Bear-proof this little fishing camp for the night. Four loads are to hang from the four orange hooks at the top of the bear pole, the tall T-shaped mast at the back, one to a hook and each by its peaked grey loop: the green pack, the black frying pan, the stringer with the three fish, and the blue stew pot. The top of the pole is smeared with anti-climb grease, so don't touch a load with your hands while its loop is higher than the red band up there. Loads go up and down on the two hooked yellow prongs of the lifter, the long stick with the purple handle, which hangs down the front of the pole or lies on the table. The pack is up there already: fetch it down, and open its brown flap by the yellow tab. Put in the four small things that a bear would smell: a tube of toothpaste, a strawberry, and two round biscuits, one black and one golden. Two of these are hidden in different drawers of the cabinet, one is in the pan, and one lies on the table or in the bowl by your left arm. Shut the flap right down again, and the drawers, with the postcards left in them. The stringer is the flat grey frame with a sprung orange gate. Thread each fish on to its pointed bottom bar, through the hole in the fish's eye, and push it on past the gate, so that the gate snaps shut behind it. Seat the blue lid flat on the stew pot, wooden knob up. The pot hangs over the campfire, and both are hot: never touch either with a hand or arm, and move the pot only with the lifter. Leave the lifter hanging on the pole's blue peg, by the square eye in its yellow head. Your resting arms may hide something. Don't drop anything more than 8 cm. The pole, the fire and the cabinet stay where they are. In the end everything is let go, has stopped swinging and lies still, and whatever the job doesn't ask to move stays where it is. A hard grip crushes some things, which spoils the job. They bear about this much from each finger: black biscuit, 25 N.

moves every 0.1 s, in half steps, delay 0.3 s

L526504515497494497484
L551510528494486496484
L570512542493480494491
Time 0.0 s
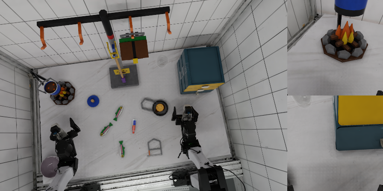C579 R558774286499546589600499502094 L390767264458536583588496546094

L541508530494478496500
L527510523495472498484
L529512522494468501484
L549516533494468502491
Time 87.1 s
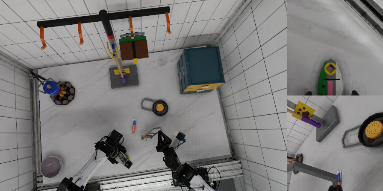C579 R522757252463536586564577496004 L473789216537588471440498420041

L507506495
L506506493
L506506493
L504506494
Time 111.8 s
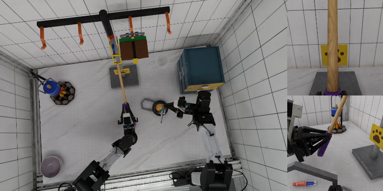C579 R526736284402515516517502599004 L478746287485492599599503515020

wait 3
L501490506503498497490
L501482513505498496490
L503476507506500493490
L508470503506500493490
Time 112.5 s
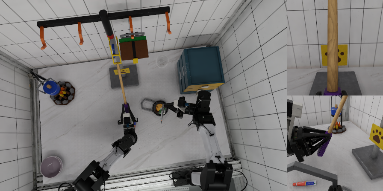C579 R526736284402515516517502599004 L478746287485492599599503515020

L507472495505502496490
L502472490505502496490
L501476487
L501486482
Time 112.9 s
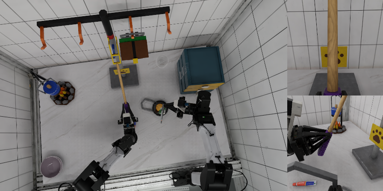C579 R526736284402515516517502599004 L478745287485491598599502515020

L503494481500504500490
L503498486
L502496490
L505494496
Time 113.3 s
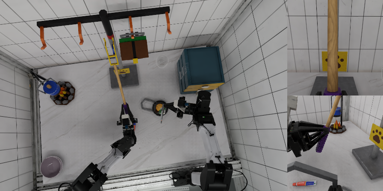C579 R526736284402515516517502599004 L478741286485489598599500515020

L506496498
L506498498
L506498498
L506498498
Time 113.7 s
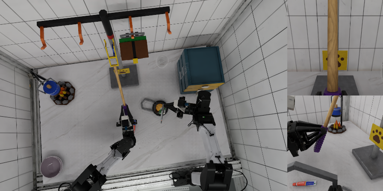C579 R526736284402515516517502599004 L477741284486490598599501514020

L504498498
hold
hold
hold
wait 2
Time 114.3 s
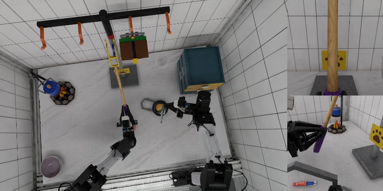C579 R526736284402515516517502599004 L478741284486489598599500514020

L495500478496502502490
L491498458495504504490
L486496441495506504490
L487494438495508504490
L485498439495508504490
L487502438495508504490
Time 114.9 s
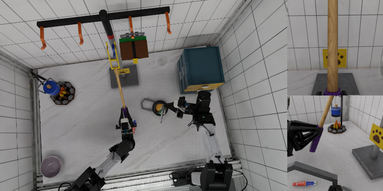C579 R526736284402515516517502599004 L477741280488491599599502512020

L488502438495510504490
L492504436495512504490
L499502437499516503490
L507502440499522503490
